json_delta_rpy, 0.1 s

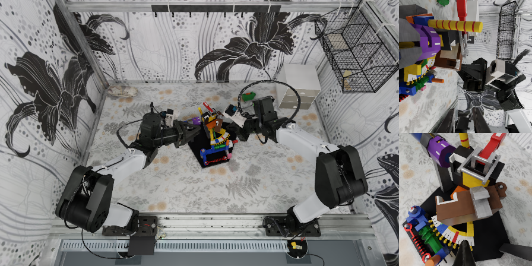R 358 -81 144, 36 67 -65, 89 -45 2, 0. L 310 57 202, 37 -90 -23, 8 -22 97, 19. Camera -125 39 903, 52 1 -86, 0 -100 -1

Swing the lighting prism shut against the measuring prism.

{}
